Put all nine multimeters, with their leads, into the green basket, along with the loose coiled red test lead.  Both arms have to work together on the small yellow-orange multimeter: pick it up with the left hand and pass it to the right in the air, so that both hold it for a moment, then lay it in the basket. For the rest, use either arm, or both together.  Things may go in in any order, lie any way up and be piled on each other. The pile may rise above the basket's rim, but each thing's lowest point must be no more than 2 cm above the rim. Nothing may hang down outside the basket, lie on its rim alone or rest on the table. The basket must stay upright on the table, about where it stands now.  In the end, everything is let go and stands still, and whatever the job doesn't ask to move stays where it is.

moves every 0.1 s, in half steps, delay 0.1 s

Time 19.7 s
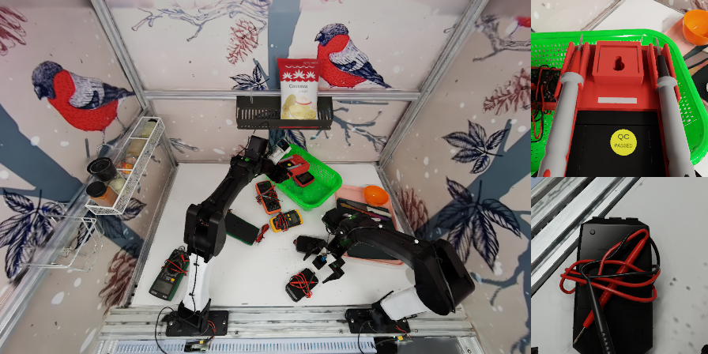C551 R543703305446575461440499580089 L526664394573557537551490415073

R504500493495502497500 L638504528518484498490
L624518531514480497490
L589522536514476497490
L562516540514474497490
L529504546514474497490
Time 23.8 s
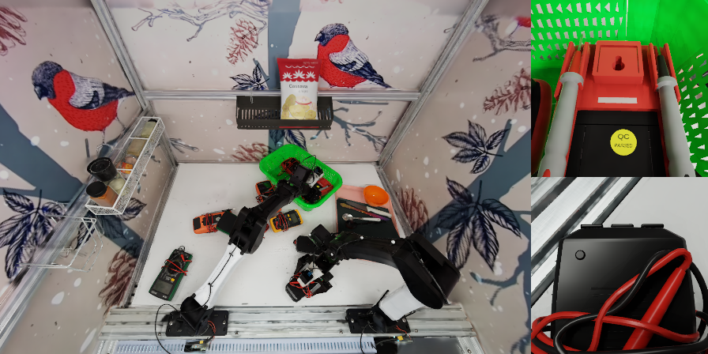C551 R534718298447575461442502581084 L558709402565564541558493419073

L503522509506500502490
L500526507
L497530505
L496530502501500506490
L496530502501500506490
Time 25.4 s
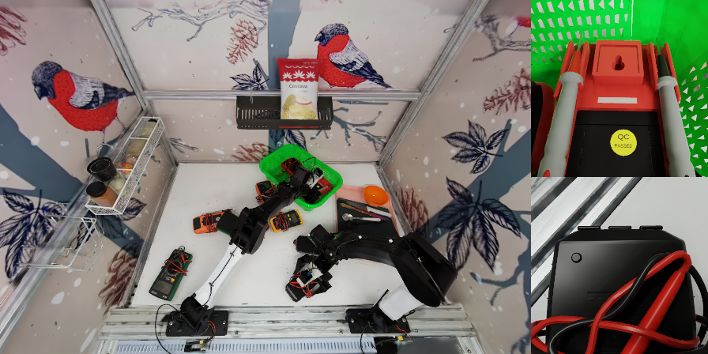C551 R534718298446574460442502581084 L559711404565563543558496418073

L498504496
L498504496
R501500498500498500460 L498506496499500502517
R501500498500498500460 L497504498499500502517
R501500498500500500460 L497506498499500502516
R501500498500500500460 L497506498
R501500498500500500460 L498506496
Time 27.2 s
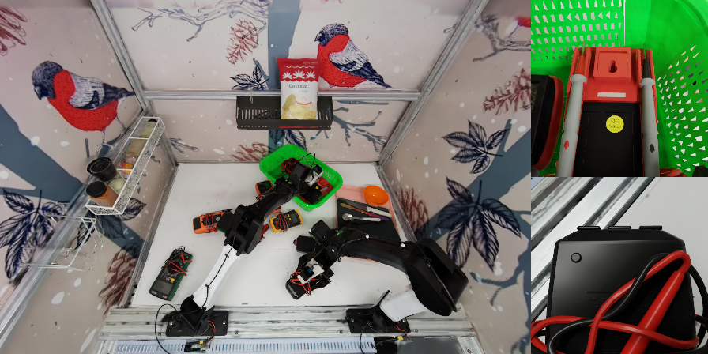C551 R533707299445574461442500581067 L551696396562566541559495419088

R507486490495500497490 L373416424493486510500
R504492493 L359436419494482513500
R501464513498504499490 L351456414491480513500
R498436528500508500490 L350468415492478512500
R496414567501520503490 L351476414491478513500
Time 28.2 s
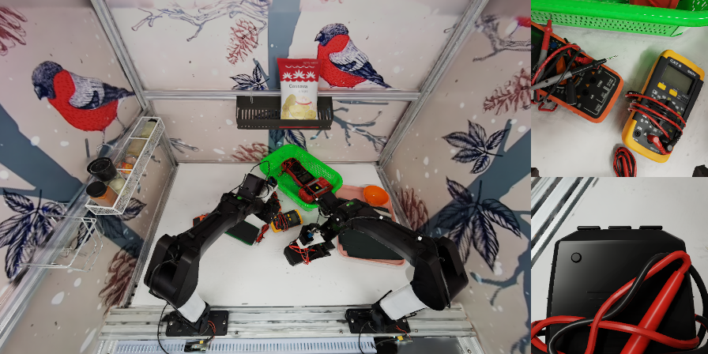C551 R532688326437574476463499593067 L494684360540580544577497436088

R497450669489560502490 L348514393480482515500
R496452674489562505490 L349518388477482516500
R494458680491562506490 L350520386476484515500
R494464684491564506490 L353524381474486514500
R491474692496568507490 L359528376473490511500
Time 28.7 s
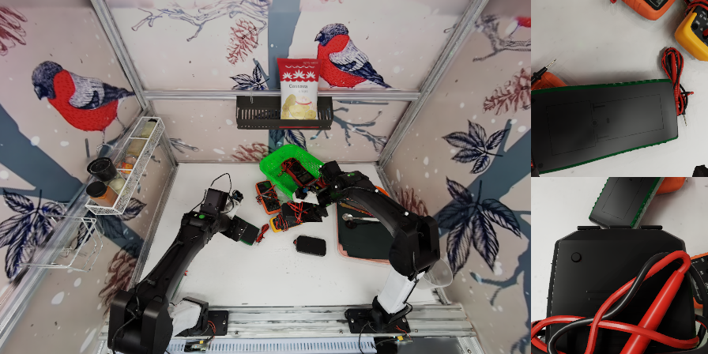C551 R530679363430571498502505600067 L458686339524587543588500452088

R491480699497570508490 L366530373472492510500
R490494704502574508490 L381530379471496507500
R489504710503578509490 L393530384471498504500
R489520698507576512490 L409532392473502501500
R490526686509572511490 L417532398477504499500
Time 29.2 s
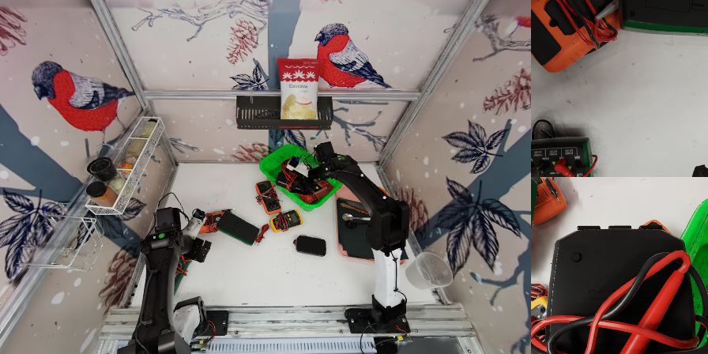C551 R526681394432570521538509592067 L431690321511593535594501466088

R495520654512560511490 L421534403478506497500
R499506630516550508490 L422536409481508497500
R506486591517534507490 L430544421482508495500
R506470567519522508490 L438550434485510494500
R504464548520514506490 L462548460489510495500
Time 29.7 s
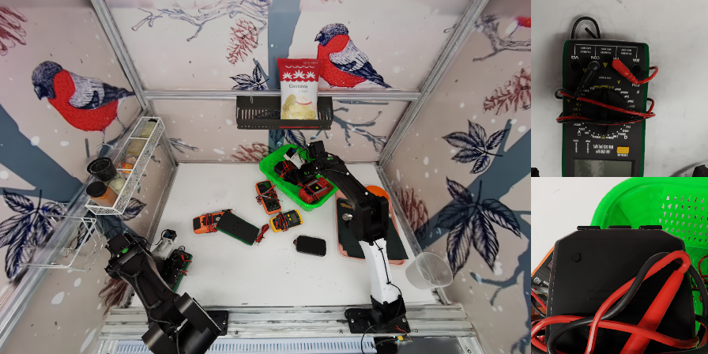C551 R526689411439570536560511579067 L410698303508597523596498473088

R503466543518510505490 L475546483492510497500
R504468541519510503490 L492528494497508498500
R504470541519508503490 L498514499499506497500
R503476536517508504490 L504504498
R501480527512504503490 L509502497
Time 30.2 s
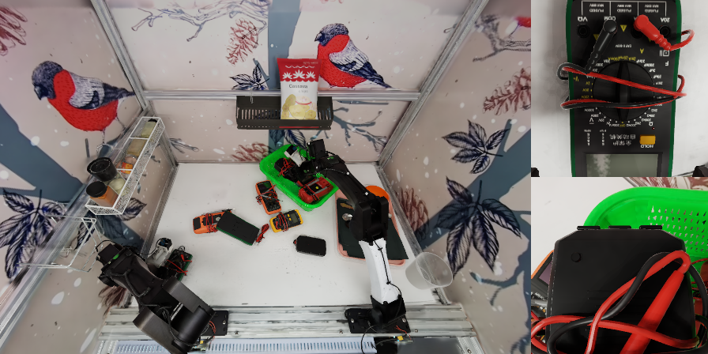C551 R526687414439568541562509578067 L407703302507597522595500469088

R499488519509502501490 L511502495497500493500
R499494512 L513502495497500493500
L513502495497498493500
R501506498 L511502495497498493500
R501506498 L509502497497500493500
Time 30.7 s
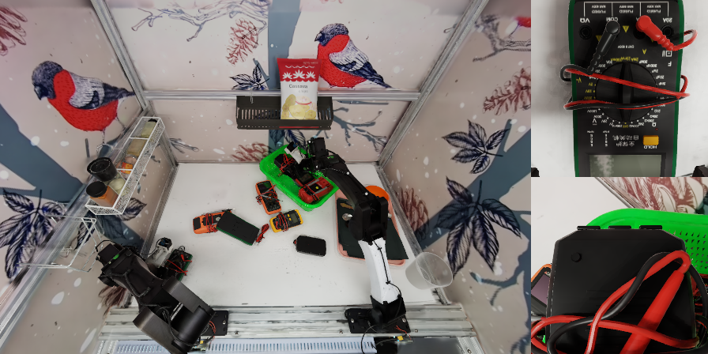C551 R526685416439566544563506578067 L407703302508597521595499469088

L507500497
R499504497 L506498499
L502496501
L498496503
L498496503
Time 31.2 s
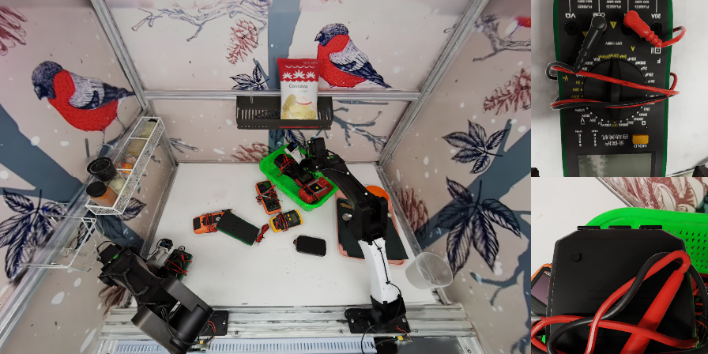C551 R526685416439566544563506578067 L408703301510597520595496469088

L497496505
L498496503
L498496503
L498496503
L498496503
L498496503
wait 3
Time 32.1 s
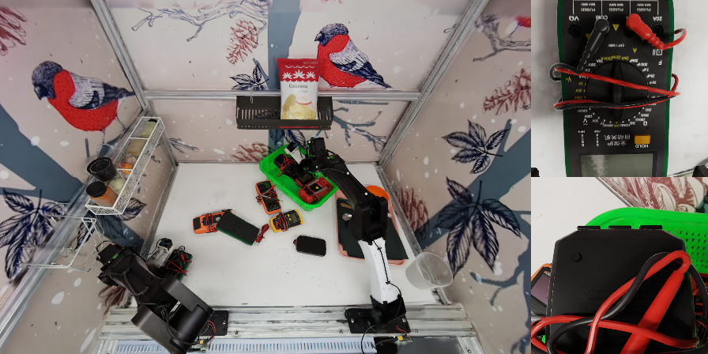C551 R526685416439566544563506578067 L408703302510597521595497469088

hold
R504534501494500494490 L504520512504500501500
R508566503489500488490 L507538522508500498500
R508598510486500485490 L510550524507498497500
R506612516487500484490 L509550523
R502600518490500486490 L503546521
R498582521495500489490 L501544520
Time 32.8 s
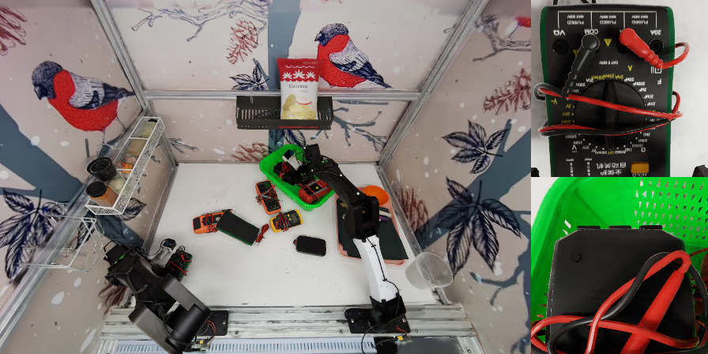C551 R526705418444574538563508578067 L410709305512597523595496468088

R498552518 L502546518
R498532513 L503546517
R499520512 L503546517
R497522515 L504544515
R499520512 L502534511
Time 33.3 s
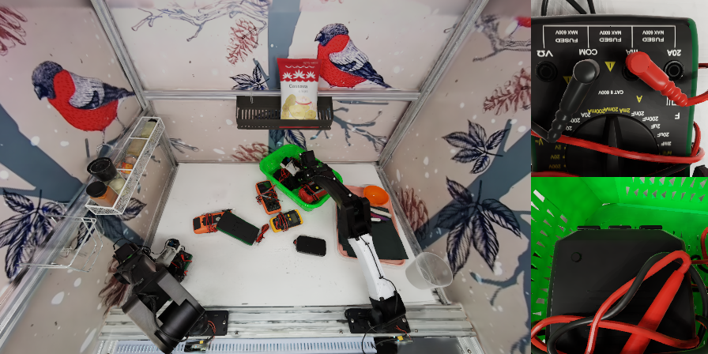C551 R526714420446576537563507577067 L410716308512597523595496468088

R498518506 L500522507
R499512504 L501516503
R501512503 L503514499
R502512501 L505514496
R502512501 L505514496
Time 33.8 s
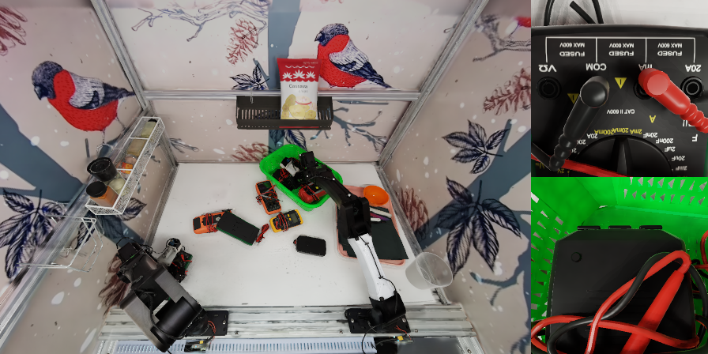C551 R526715421445575538563507578067 L410717309510596525595498469088

R502512501 L505512496
R503512499 L504508498
R504512498
R504512498
R504512498
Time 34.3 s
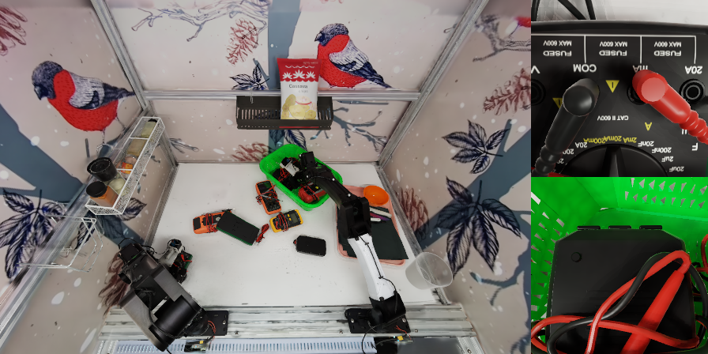C551 R526715421445574539563506578067 L410719309511596524595497470088

R502510497
R502510497
R502496497497500498514 L501500498500500500460
R502480497497500498512 L501500498500500500460
R506462492497500498510 L501500498500500500460
R511450488 L501500498500500500460
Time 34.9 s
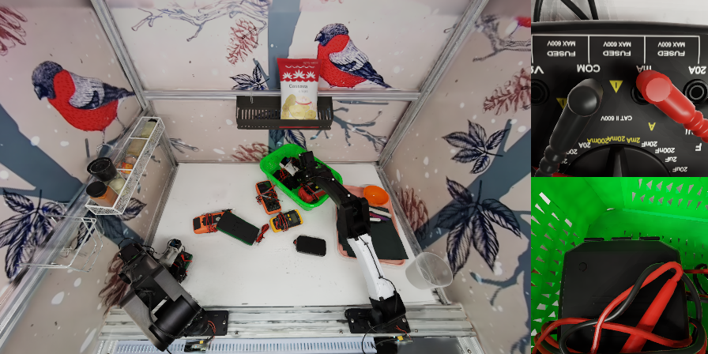C551 R525714421446575538563506578077 L410719309511596524595497470083

R509452487 L501500498500500500460
R508452488
R507452490
R507452490
R507452490
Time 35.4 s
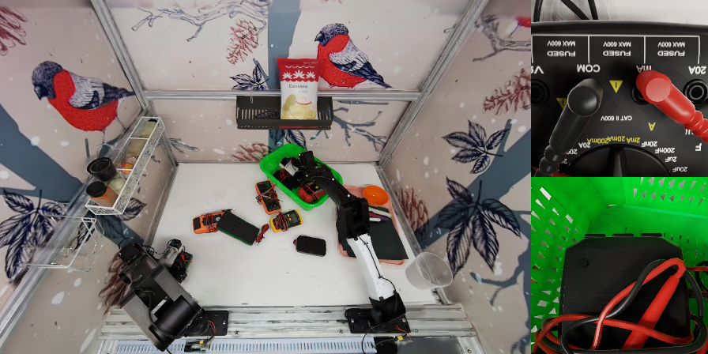C551 R525715421446576537562506578077 L410719309511596524595497470083

R506452492
R504452493
R503450499
R498452506507502504500
R496462509507502504500
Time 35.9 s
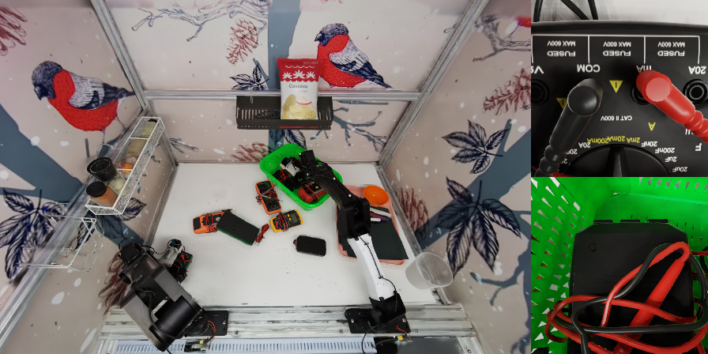C551 R527711418447577535562507578077 L410719309511596524595497470083

R494478508505500503500
R497498505
R498512499
R499518497
R498520496
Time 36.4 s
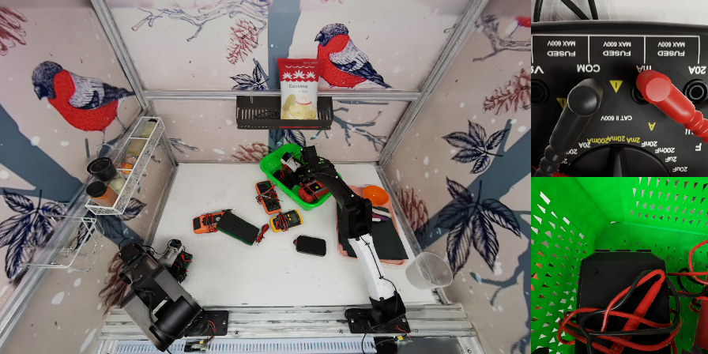C551 R526706420446575538563505578077 L410719309511596524595497470083

R499520497
R499520497
R499520497
R499520497
R499518497
R499516497
R498516499
R498516499
R500512500
R500506500
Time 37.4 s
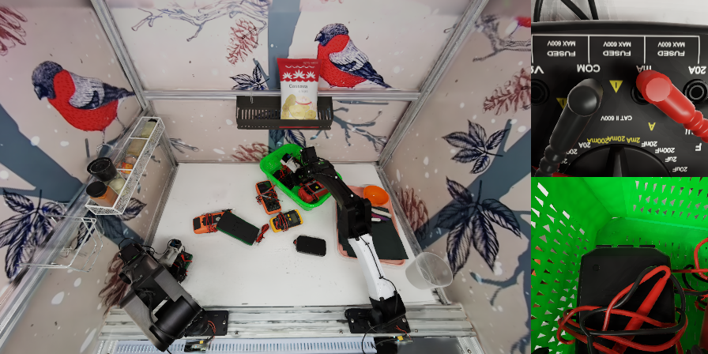C551 R526708419446576537562506578077 L410719309511596524595497470083

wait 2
R499496502
R499494502
R499494502
R499494502 L500478500
R499496502 L500456500
R499494502 L499428502
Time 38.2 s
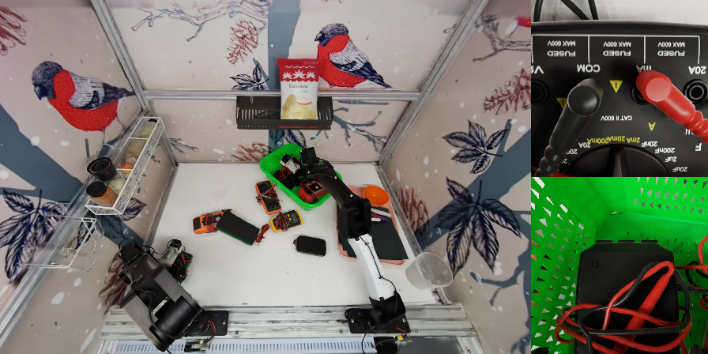C551 R526709419446576536562507578077 L412718308512597523595495470083

R499496502 L490404508
R503466499 L485422512504502505490
R505434496 L491452506
R505438496 L500478500
R507464490 L499484502
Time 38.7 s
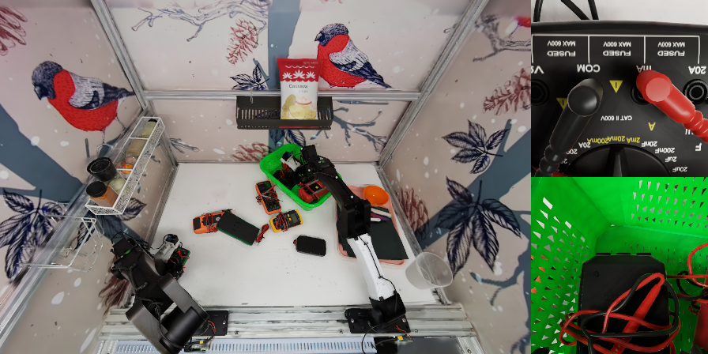C551 R526699422445573541562503578077 L411708308512597523595495470083

R511510481488500497500 L491484506
R510532482486500495500 L488484511504500505490
R507528486489500495500 L496460509504506505490
R506518492492500497500 L508438506502510504490
R503508495 L533436501502520501490
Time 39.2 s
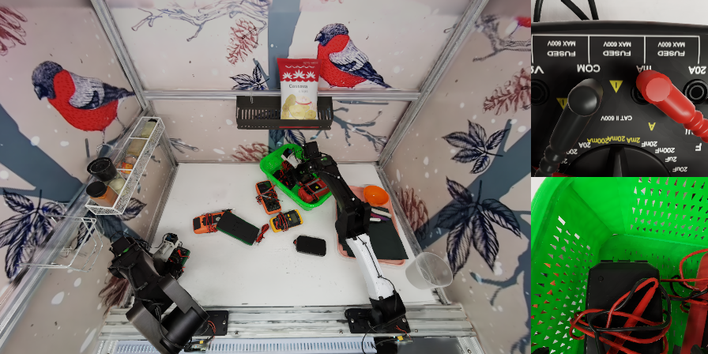C551 R526701419446576537562506578077 L411702309511596525594498467083

L557450498500530500490
R505492496 L598476491496548495490
R506484492 L622492488494560494490
R514472483 L633500489496568495490
R521452476 L637510486496568495490
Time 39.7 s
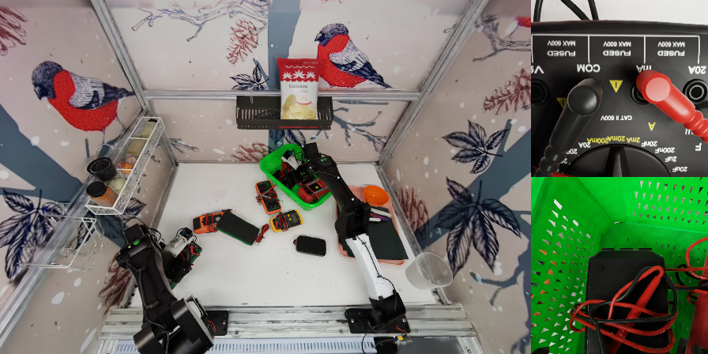C551 R528707417448579532563510577077 L427695312516596522579501438083

R532388478515500506500 L630518486493564496490
R537334491526500508500 L620520490492560497490
R539328485526500508500 L612522496492554497490
R538346475520498506500 L608524501496552499490
R521394454511494502500 L617530509497556501490
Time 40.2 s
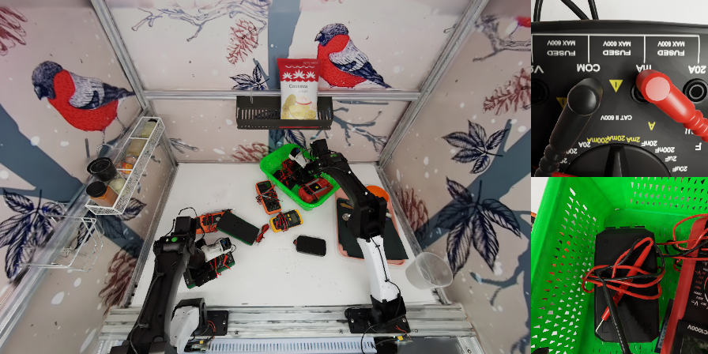C551 R536688413447577537564507576077 L454696311526596507536497407083

R505428446504492501500 L627534516499562502490
R481456422501488498500 L627538523502562501490
R465460406504486498500 L624536531506558499490
R435454379510482500500 L602530538509544497490
R412442366518478502500 L583530534511534495490
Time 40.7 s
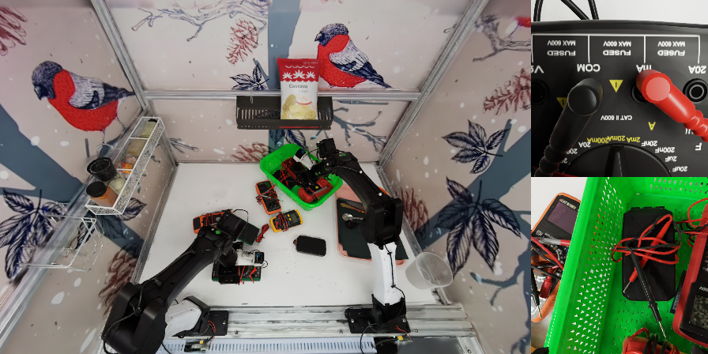C551 R536686396447580528560511579077 L479704311524597490491492401083

R402442363522478503500 L550520526511520495490
R403448369524480504500 L525510520508510496490
R411466382521484505500 L514502515508504496490
R419478392518488502500 L509502511507502497490
R433486421517494504500 L508502510
